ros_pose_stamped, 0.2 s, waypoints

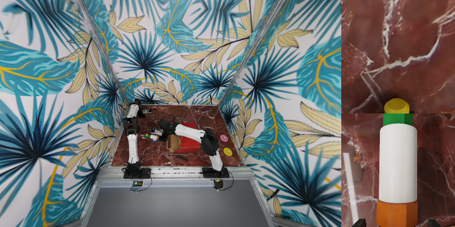R 254 138 103, 7 46 -88, 98 -17 -1, 56. L 547 349 26, 22 -12 -97, -93 -31 -17, 20. Camera -105 62 890, 63 -2 -78, -1 -100 2
right_pose: {position: {x: 0.2545, y: 0.1375, z: 0.1034}, orientation: {x: -0.744, y: -0.623, z: -0.182, w: 0.159}}
right_gripper: {position: 0.0557}
left_pose: {position: {x: 0.5470, y: 0.3495, z: 0.0259}, orientation: {x: -0.800, y: 0.586, z: -0.125, w: 0.017}}
left_gripper: {position: 0.0199}

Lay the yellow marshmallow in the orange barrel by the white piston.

right_pose: {position: {x: 0.2523, y: 0.1204, z: 0.1598}, orientation: {x: -0.738, y: -0.619, z: -0.204, w: 0.172}}
left_pose: {position: {x: 0.5248, y: 0.3127, z: 0.0749}, orientation: {x: -0.784, y: 0.606, z: -0.130, w: 0.023}}
left_gripper: {position: 0.0136}
